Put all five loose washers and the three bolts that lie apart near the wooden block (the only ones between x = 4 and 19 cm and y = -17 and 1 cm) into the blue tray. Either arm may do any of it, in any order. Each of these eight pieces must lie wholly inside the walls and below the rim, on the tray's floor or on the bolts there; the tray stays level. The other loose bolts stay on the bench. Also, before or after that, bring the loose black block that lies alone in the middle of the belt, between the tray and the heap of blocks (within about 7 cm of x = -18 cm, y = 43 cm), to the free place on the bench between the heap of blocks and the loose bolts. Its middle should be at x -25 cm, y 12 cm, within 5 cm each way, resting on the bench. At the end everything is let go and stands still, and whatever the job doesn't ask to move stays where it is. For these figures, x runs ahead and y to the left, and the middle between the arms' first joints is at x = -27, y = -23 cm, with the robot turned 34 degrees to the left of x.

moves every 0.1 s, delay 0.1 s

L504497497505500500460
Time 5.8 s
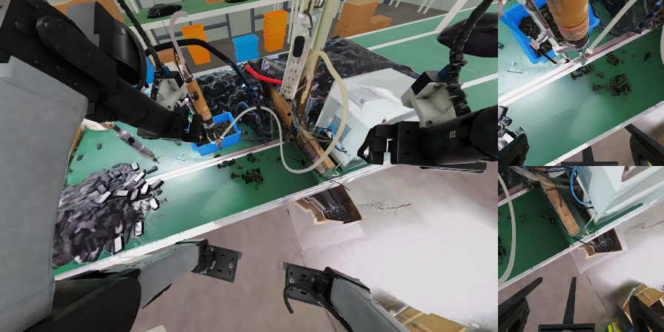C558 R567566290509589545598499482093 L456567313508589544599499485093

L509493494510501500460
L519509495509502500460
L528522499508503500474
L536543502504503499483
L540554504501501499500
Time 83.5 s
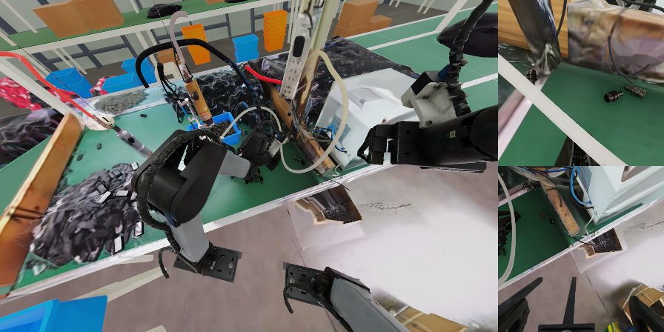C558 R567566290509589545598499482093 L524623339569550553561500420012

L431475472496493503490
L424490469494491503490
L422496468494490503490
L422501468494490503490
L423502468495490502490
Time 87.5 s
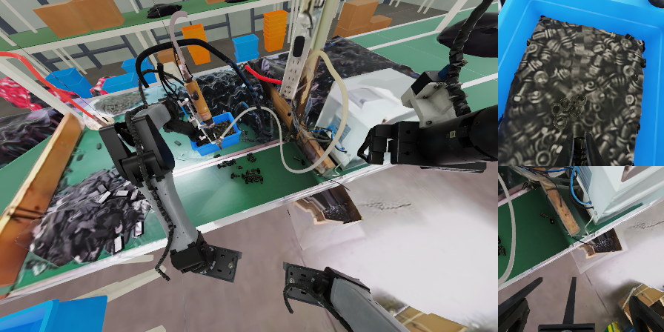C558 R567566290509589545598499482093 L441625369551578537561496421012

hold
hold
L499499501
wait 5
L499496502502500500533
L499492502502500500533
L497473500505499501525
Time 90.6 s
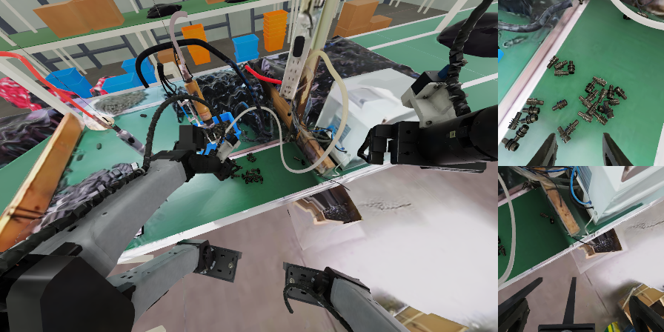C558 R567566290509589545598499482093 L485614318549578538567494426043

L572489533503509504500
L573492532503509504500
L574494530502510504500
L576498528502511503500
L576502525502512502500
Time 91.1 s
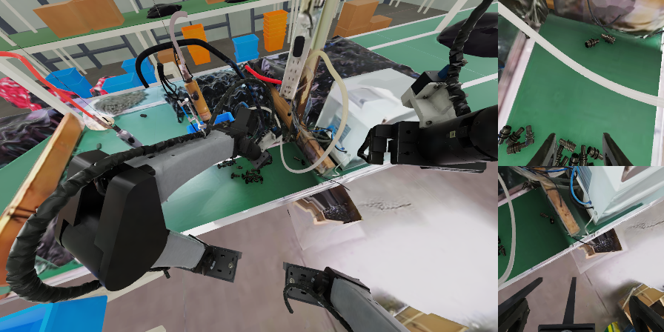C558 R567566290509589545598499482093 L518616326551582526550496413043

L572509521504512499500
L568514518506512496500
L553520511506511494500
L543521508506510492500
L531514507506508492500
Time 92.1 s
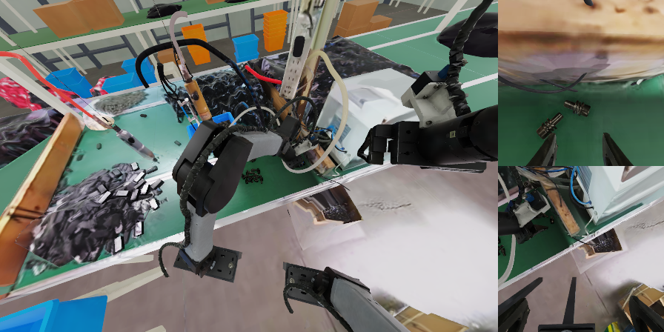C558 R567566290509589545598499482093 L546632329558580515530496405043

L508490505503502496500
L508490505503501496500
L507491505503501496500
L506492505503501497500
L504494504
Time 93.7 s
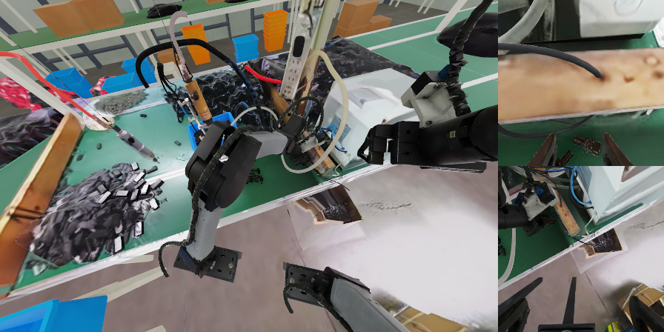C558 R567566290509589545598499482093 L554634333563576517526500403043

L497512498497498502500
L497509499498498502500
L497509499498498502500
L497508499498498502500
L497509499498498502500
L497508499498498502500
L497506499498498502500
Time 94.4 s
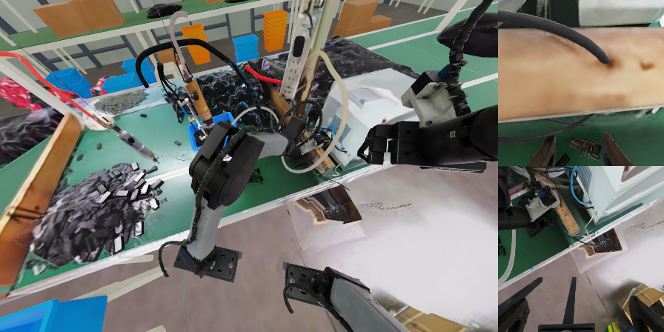C558 R567566290509589545598499482093 L554636333562577516527498404043

L497504500
L498502500
L498502499
L498502499
L498502499
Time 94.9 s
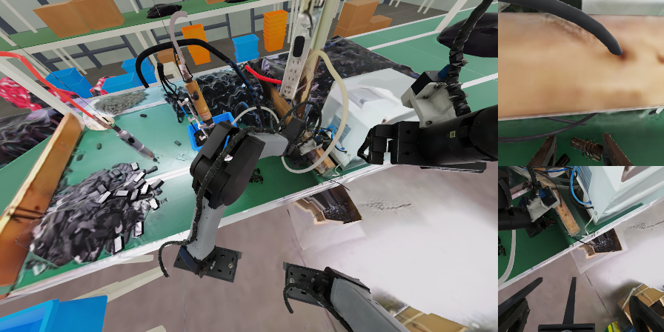C558 R567566290509589545598499482093 L553636333561578516528498404043

L499501499
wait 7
L499501499500500500460
L499501499500500500460
L500500500500500500475
L500500500500500500475
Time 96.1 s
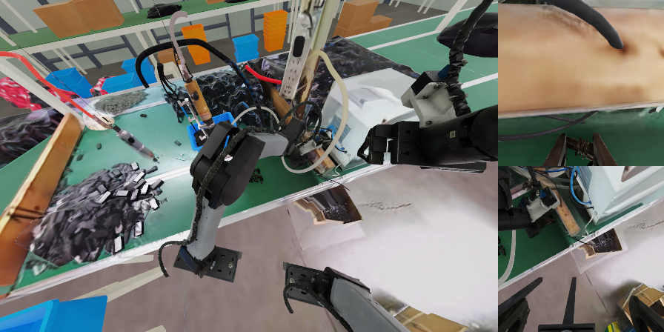C558 R567566290509589545598499482093 L553637333560578516528498404025

L500500500501500499475
hold
hold
L501492501502500498490
L502484502503500498490
L503461504507500495490
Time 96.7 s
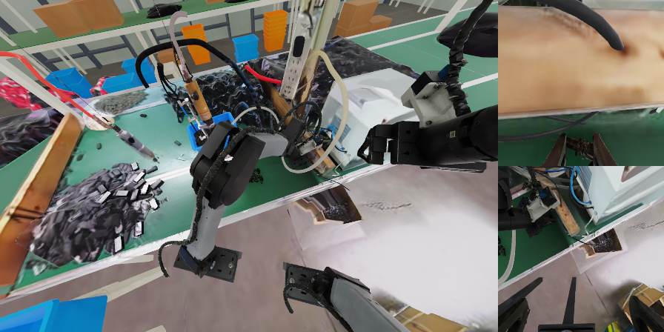C558 R567566290509589545598499482093 L553637333561578516528498404025

L505438506510500491490
L505431506512500490490
L506432507512500490490
L492448502507499495490
L479463497501498500490
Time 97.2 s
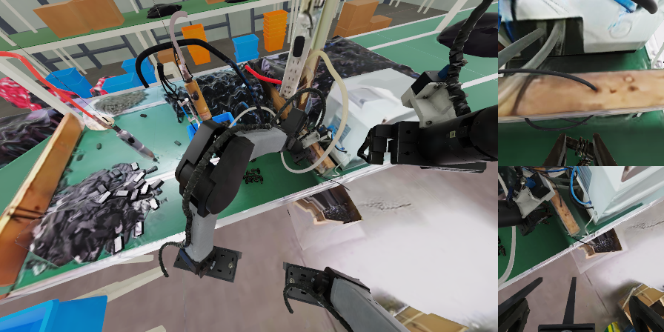C558 R567566290509589545598499482093 L554621334566572522528504404025

L454460491498493504490
L433452489498489505490
L413457489499483503490
L405467488499481501490
L402487484498479500490
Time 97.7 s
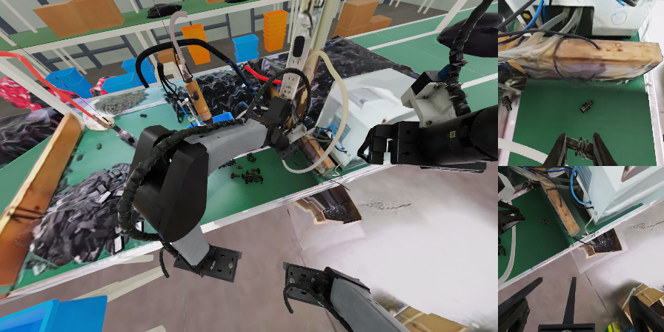C558 R567566290509589545598499482093 L529610329558576528542502409025

L403498483498479499490
L409496484500480497490
L416488486504482495490
L423481488507484494490
L425481486508486494490
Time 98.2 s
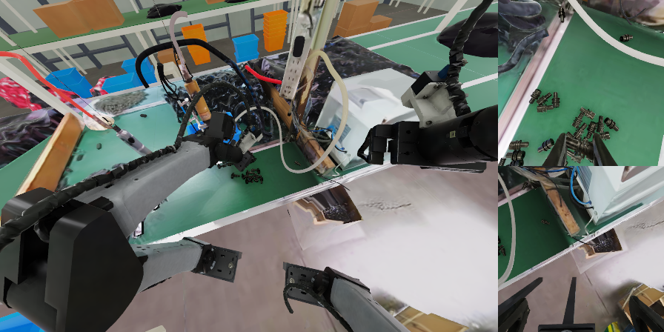C558 R567566290509589545598499482093 L489612323547578542569498427025

L425483486507487494490
L425485485507488495490
L426488488506489495490
L428491489505490495490
L433490502505491496490
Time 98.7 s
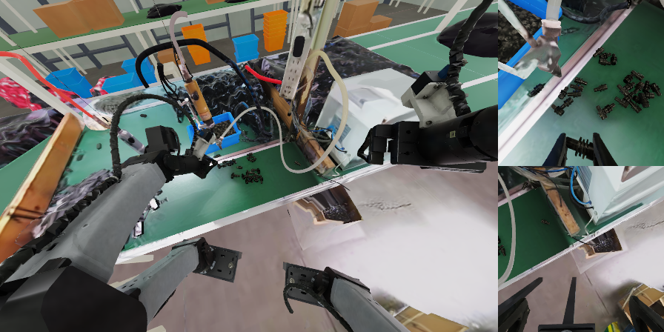C558 R567566290509589545598499482093 L453609319535574558587498450025

L436486515506492498490
L450480536507494499490
L461477548507494501490
L480478565506498502490
L491480578505501503490
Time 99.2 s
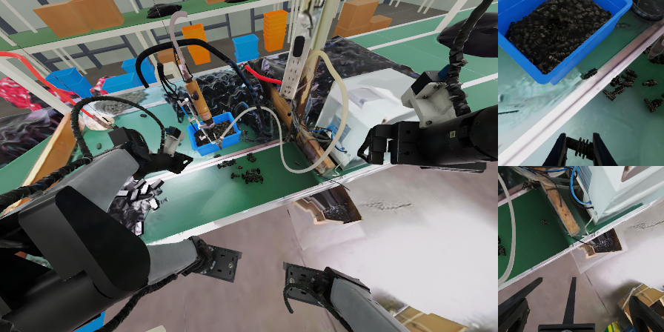C558 R567566290509589545598499482093 L432609330530574561592494462025

L502484588503509503490
L507488589502515503490
L511498581500519503490
L517507570498522503490
L520520551497520502490
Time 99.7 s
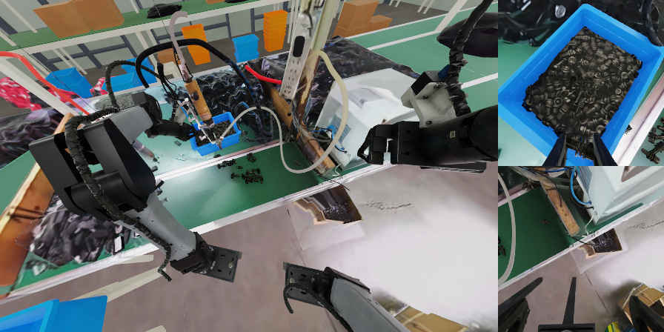C558 R567566290509589545598499482093 L435610367537575555584498446025

L521529538497518502490
L518531522498514501490
L513527518501510501490
L509517511502506500490
L506509509503504500490
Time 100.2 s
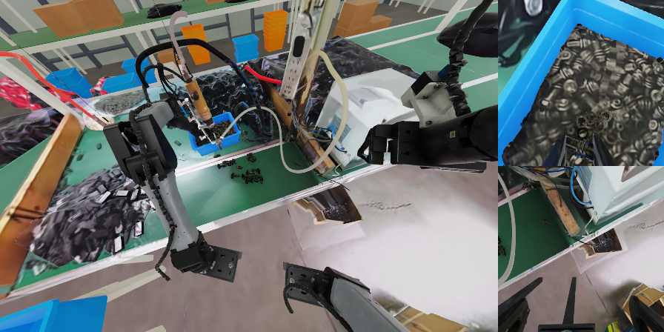C558 R567566290509589545598499482093 L441626377544579542575494434025

L503499509504503500490
L502495508505503500490
L502495507504503500490
L502495506504502500490
L502495506504502500490
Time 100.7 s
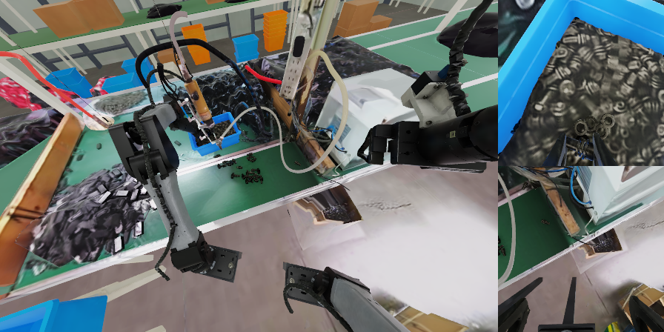C558 R567566290509589545598499482093 L441627377544579543574495433025

L502495506504502500490
L502495505503502500490
L502496504
L502495503
L502496502
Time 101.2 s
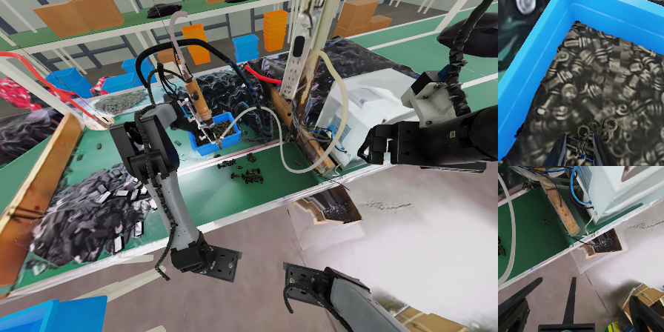C558 R567566290509589545598499482093 L441626379544578544573497432025

L501497501
L501497501
L500498501
hold
hold
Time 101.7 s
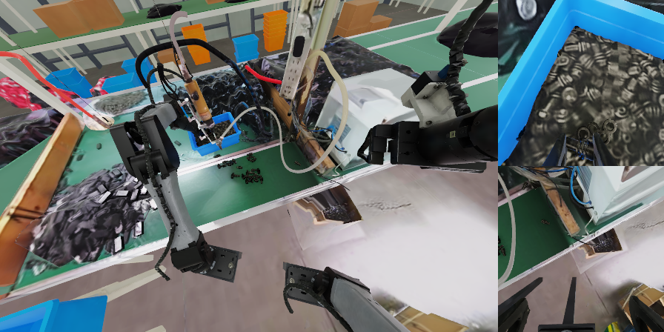C558 R567566290509589545598499482093 L442625379545578545573498431025

hold
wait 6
L500497499500500500519
L500493500501500500519
L498473498504500501517
L496454496506499501500
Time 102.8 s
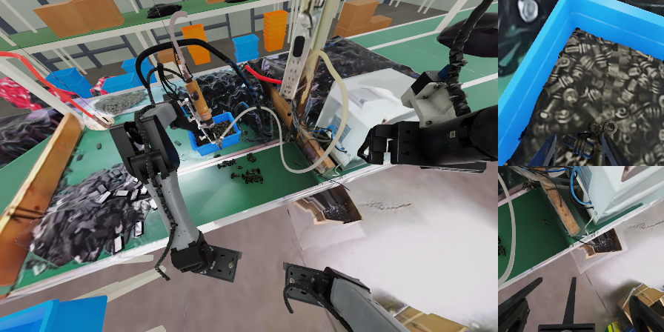C558 R567566290509589545598499482093 L442625379545577545573498431042

L491438486508497501500
L486423479510494500500
L479424461512487499500
L473438446511481498500
L474467428506476497500
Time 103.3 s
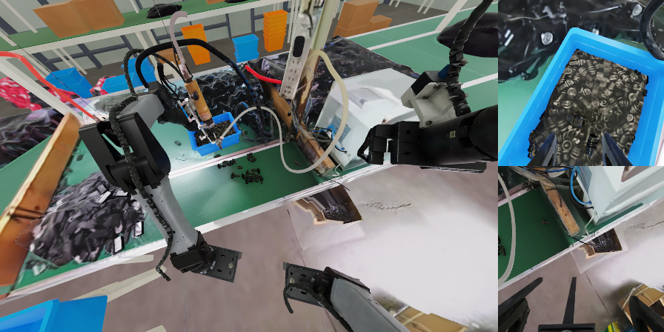C558 R567566290509589545598499482093 L438606368541573554578503437042

L477481423505473497500
L482493420503474496500
L483498419503475497500
L492498430505481499500
L503500438505486500500
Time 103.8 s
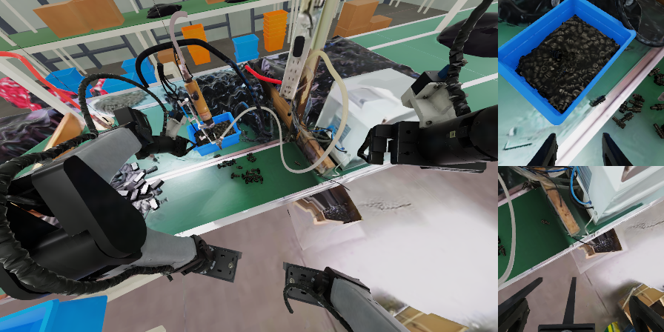C558 R567566290509589545598499482093 L435604331528571565593496463042

L526499454505491502500
L541500464504493502500
L559502479502494502500
L568505490500494502500
L569511501496492502500
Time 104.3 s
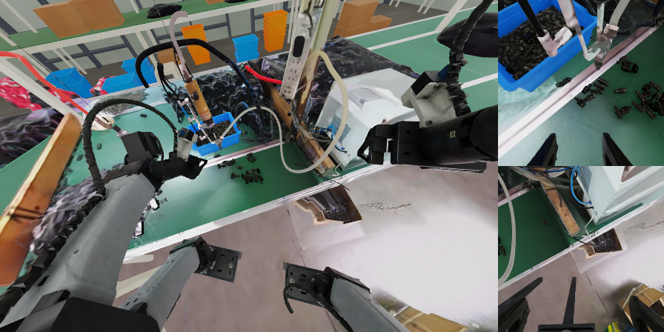C558 R567566290509589545598499482093 L457605319530569565591498460042

L564515508493488503500
L559514514493486504500
L558510519494485504500
L559499526499484504500
L562492530502485503500
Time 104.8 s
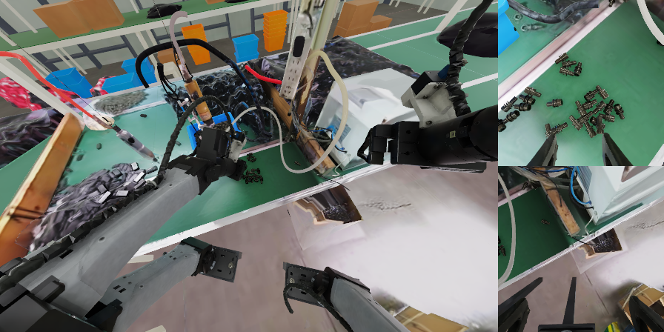C558 R567566290509589545598499482093 L491614319529581551589496455042

L564493530503486502500
L564495529502487502500
L565500527501488502500
L565504524501489503500
L562511522502490502500
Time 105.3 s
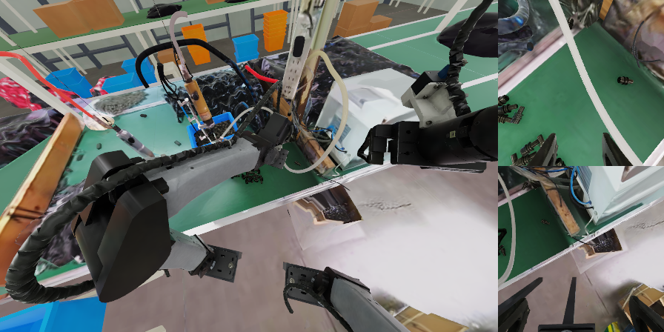C558 R567566290509589545598499482093 L525616328526583549591497458042

L557517522504491500500
L539524518506492500500
L526528516507493499500
L512522514507494499500
L507514515507494499500
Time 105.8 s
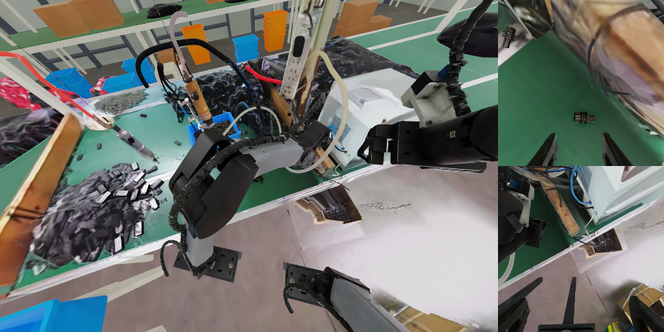C558 R567566290509589545598499482093 L544629330524584548591498459042

L502503514507494499500
L499497512507495499500
L498493510507495499500
L498492509506495500500
L496493508506495500500
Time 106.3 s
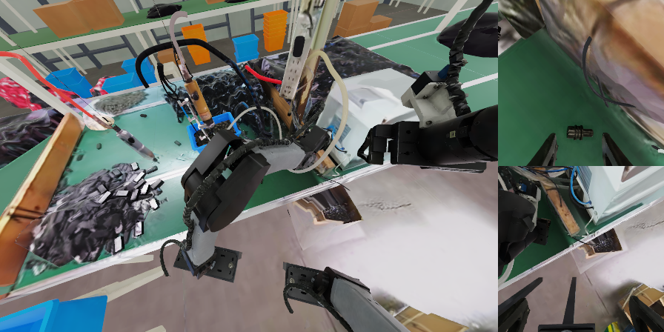C558 R567566290509589545598499482093 L546631332525583550591497459042

L496494508505495500500
L496494507504496500500
L496496505503497500500
L497497503
L498498501
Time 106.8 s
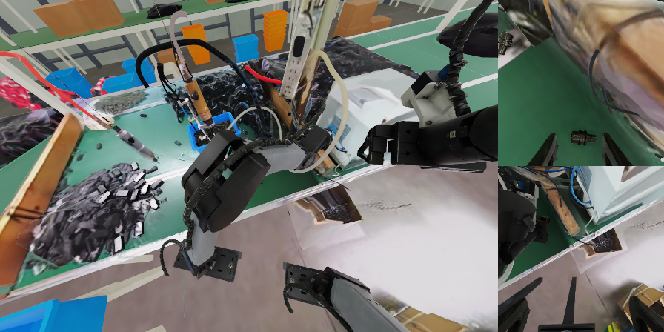C558 R567566290509589545598499482093 L545630334522581554593499463042

L498499499
L498500499
L498500498
hold
L500497499
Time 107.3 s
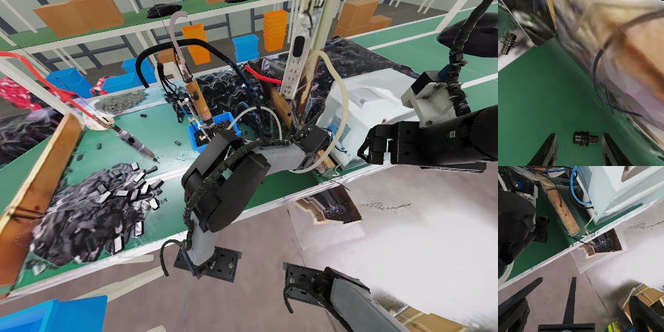C558 R567566290509589545598499482093 L544631334521581554593500463042

L501496500
L501496500
L501496500
L501497500
L501497500
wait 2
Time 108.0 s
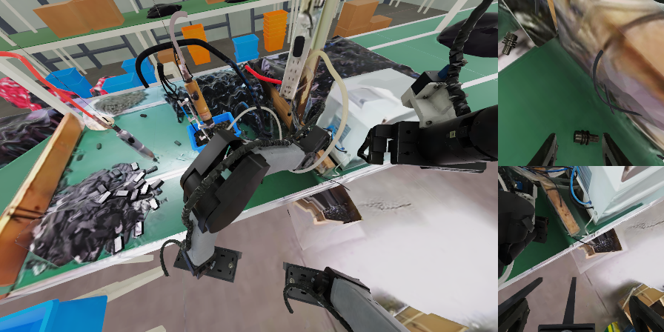C558 R567566290509589545598499482093 L544630334522581555593500463042

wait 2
L501486495499503499500
L502471490498504499500
L500486484494506502500
L500508480490507506500
L500520483491507507500
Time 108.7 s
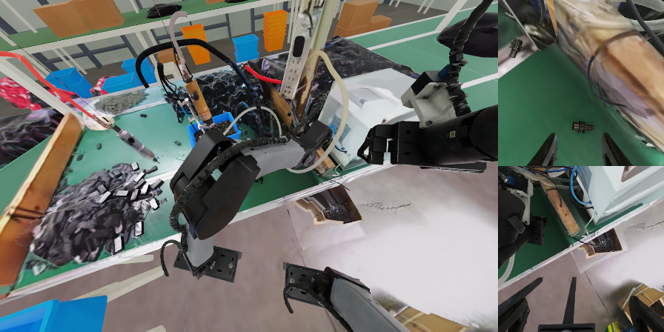C558 R567566290509589545598499482093 L545624331525582552592497461042

L499522486492505507500
L500519492495504505500
L500517495496503505500
L501516497497502504500
L500516497497502504500
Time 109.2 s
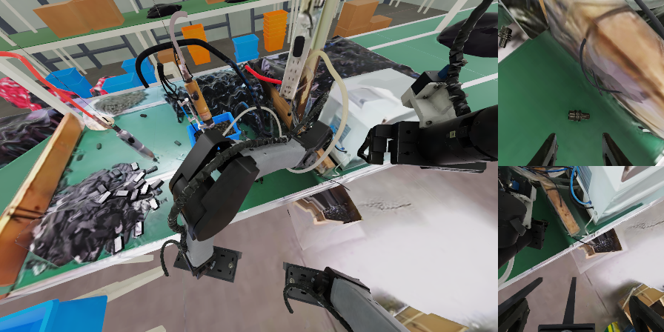C558 R567566290509589545598499482093 L544626329524585548591498458042

L501513497497502503500
L501507498
L502501500
L502498501
hold
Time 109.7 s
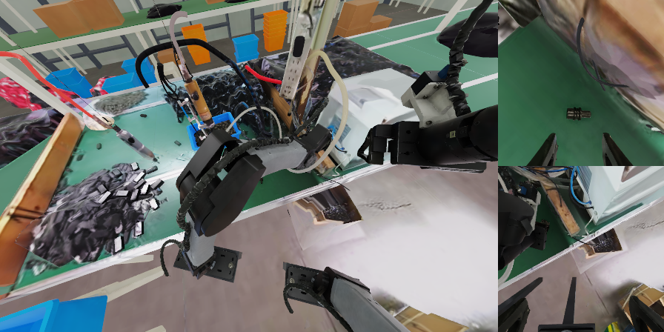C558 R567566290509589545598499482093 L544629328523586545590499457042

hold
hold
L506498510502499498500
L512496520505499496500
L512505521504499496500
L508514518504500497500
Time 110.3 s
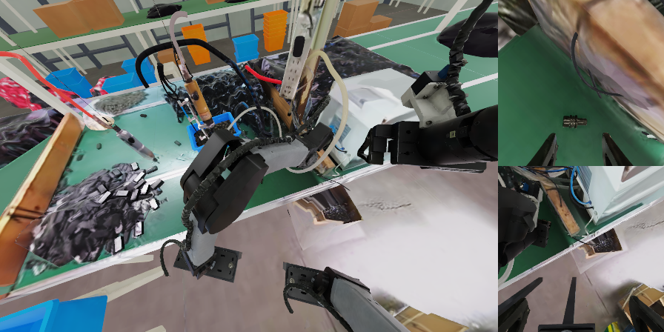C558 R567566290509589545598499482093 L547629330524585546590498456042

L499521509500499500500
L492524503498499503500
L491517502498499502500
L492510502
L492509502
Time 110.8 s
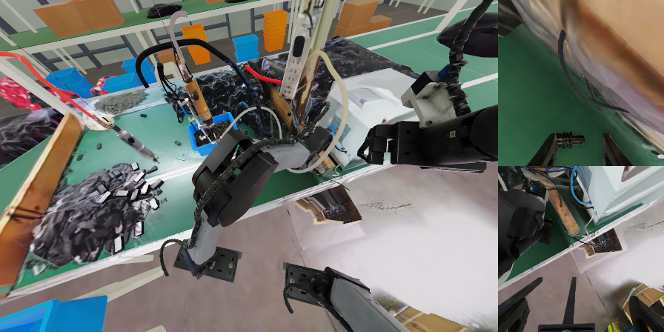C558 R567566290509589545598499482093 L548634331524586546589499455042

L492509502
L491509502
L492509502
L492509501
L495507500
hold
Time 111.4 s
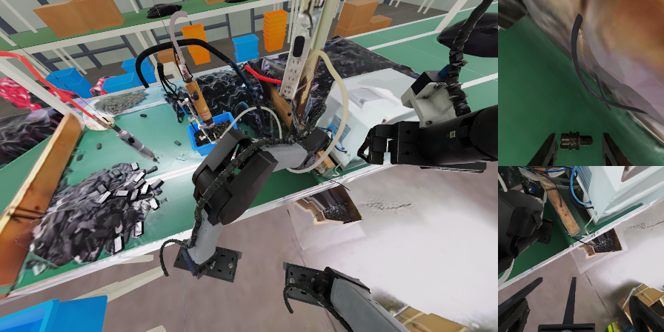C558 R567566290509589545598499482093 L546637332522587545590499456043

L501498500
hold
hold
hold
hold
L500499500500500500460
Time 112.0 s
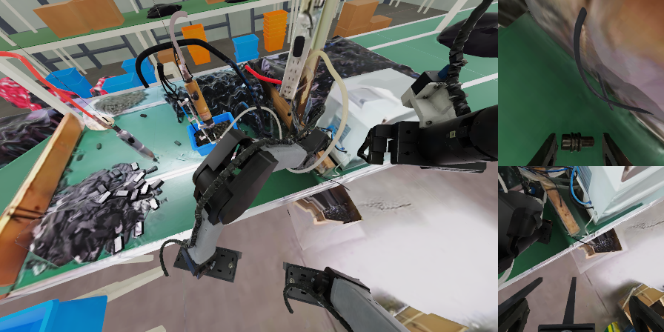C558 R567566290509589545598499482093 L546637332522586545590499456033

L500499500500500500460
L500499500500500500477
L500499500500500500477
L500499500500500500477
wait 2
L501492501501500499490
L502485501502500498490
L500470499503500497490
L499455496504499496490
L491442493502498498490
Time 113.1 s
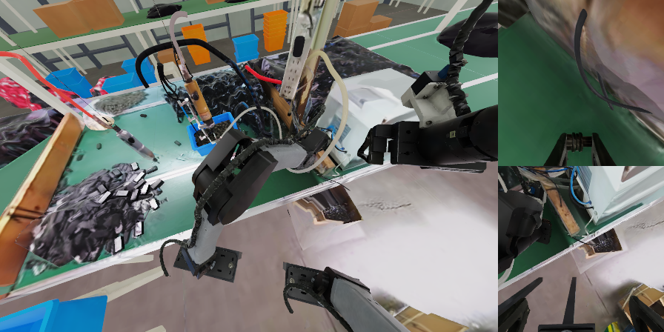C558 R567566290509589545598499482093 L546635331523586545590499456024

L484437491499497500490
L465441490498496501490
L450446490499496500490
L431456491502495498490
L421466490505496497490
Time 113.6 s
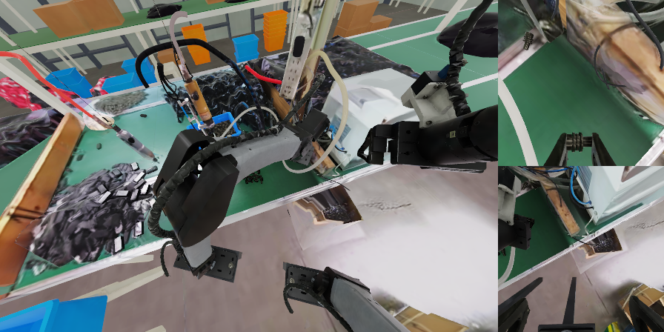C558 R567566290509589545598499482093 L532614328522585547592498460024

L418479488507498497490
L421483489509499497490
L424485491510500496490
L426485492511501496490
L426486492512502496490
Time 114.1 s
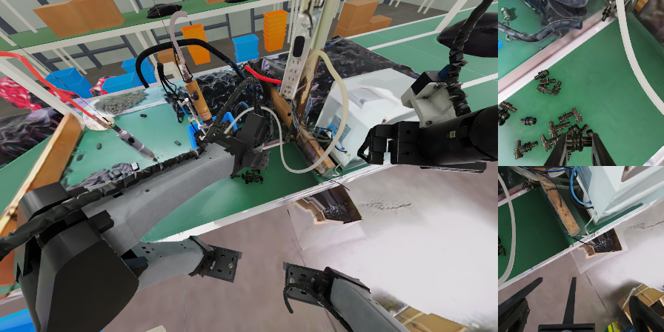C558 R567566290509589545598499482093 L495611322518583553595499469024

L427487492512503496490
L428486493513504497490
L430486494513505497490
L432489498512507497490
L433492501510509497490
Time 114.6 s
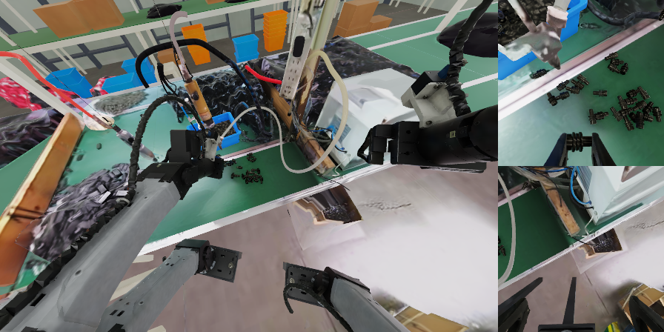C558 R567566290509589545598499482093 L458609318515576563598498479024

L439492511508511497490
L445490521507513497490
L460481540508515499490
L470476553508515501490
L490478567506520502490
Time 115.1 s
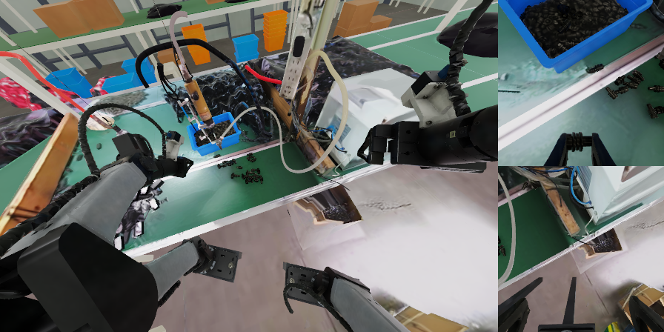C558 R567566290509589545598499482093 L432610326520574564597495475024

L504482576504523502490
L521488578503533501490
L532492574503540499490
L537501562502543497490
L541509550501543495490
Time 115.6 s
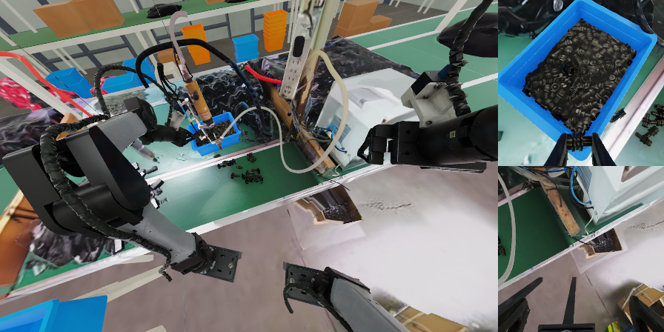C558 R567566290509589545598499482093 L433608360539573555581500442024

L543521533500538494490
L542529523499534494490
L536531511499525495490
L529529509501518495490
L522521501500511495490
